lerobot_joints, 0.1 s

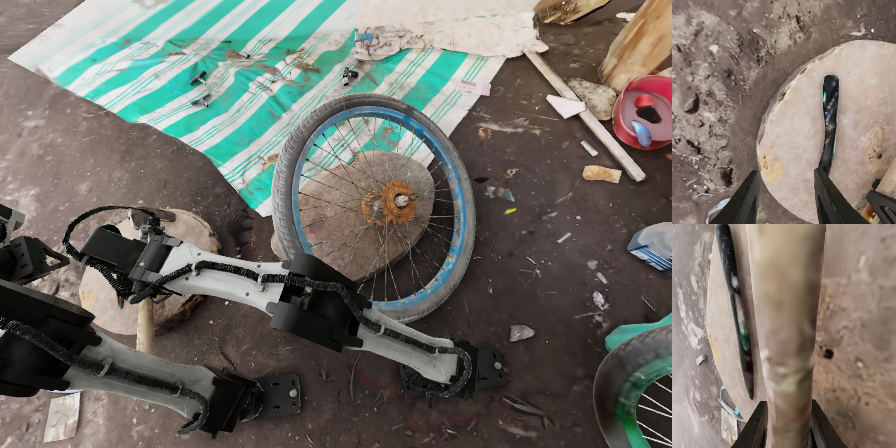R joints 68 145 133 -41 -4 64, 237 388 90, 17 58 -80, 14 -82 -56, 28. L joints 58 124 117 -79 18 40, 274 542 146, 31 -10 -95, 27 -94 19, 39. Camera 7 2 711, 45 -2 -90, -12 -99 -4
{"right_j1.pos": 67.6, "right_j2.pos": 145.1, "right_j3.pos": 133.2, "right_j4.pos": -41.2, "right_j5.pos": -3.6, "right_j6.pos": 63.6, "right_grip.pos": 30, "left_j1.pos": 58.4, "left_j2.pos": 123.8, "left_j3.pos": 117.1, "left_j4.pos": -78.7, "left_j5.pos": 18.0, "left_j6.pos": 39.8, "left_grip.pos": 42}

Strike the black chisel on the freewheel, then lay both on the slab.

{"right_j1.pos": 67.3, "right_j2.pos": 145.2, "right_j3.pos": 133.6, "right_j4.pos": -44.4, "right_j5.pos": -4.4, "right_j6.pos": 64.5, "right_grip.pos": 0, "left_j1.pos": 59.4, "left_j2.pos": 121.7, "left_j3.pos": 117.9, "left_j4.pos": -80.0, "left_j5.pos": 19.9, "left_j6.pos": 40.7, "left_grip.pos": 42}
